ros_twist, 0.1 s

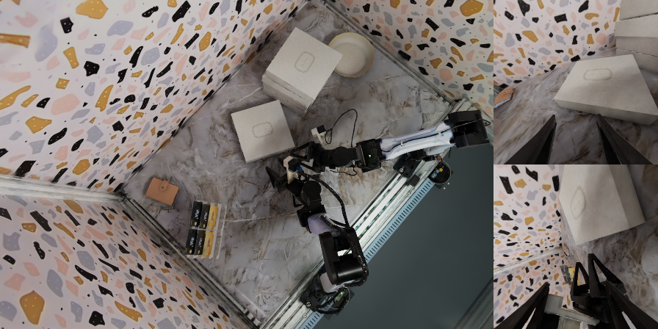R 349 23 134, 76 45 -48, -48 -10 -87, 79. L 395 83 76, 95 -17 -25, -24 -93 -28, 57. Camera 367 282 1164, 10 -13 -99, -79 -62 0

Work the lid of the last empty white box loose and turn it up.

right_twist: {linear: {x: 0.057, y: -0.107, z: -0.027}, angular: {x: -0.22, y: -0.01, z: -0.42}}
right_gripper: {position: 0.080}
left_twist: {linear: {x: 0.000, y: 0.000, z: 0.000}, angular: {x: 0.00, y: 0.00, z: 0.00}}
left_gripper: {position: 0.056}
